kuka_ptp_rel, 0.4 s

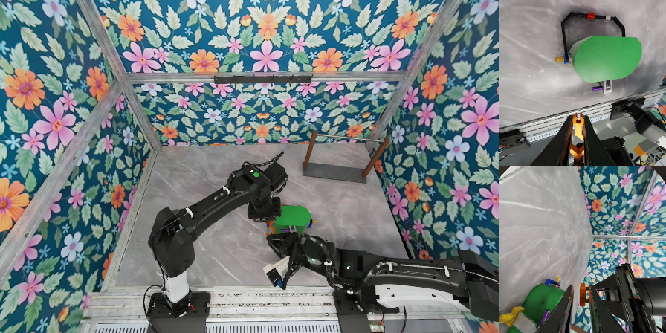R joints 72 59 26 11 16 -79, 151 4 181, 53 76 -38, 29 26 92, 22. L joints -48 103 95 -70 12 -45, 226 1 173, -4 -28 -96, -7 -96 28, 15. Camera -114 71 888, 63 0 -78, -2 -100 -1

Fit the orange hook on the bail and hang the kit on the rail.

R: PTP_REL {A1 -0.15, A2 0.03, A3 -0.03, A4 0.09, A5 -0.19, A6 -0.01}
R: GRIP(19.2)
L: GRIP(0.0)
